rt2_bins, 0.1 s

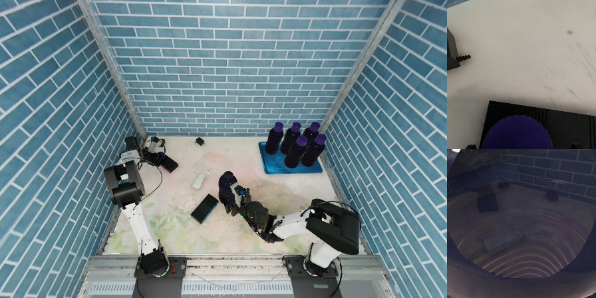R 265 29 131, 79 59 -17, 60 -80 1, 74. L 527 415 53, 59 -37 -71, -49 -87 5, 68. Camera -115 70 882, 65 -2 -76, -1 -100 2

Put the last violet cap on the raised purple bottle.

0 128 128 128 128 128 128 161 128 128 128 128 127 128 70
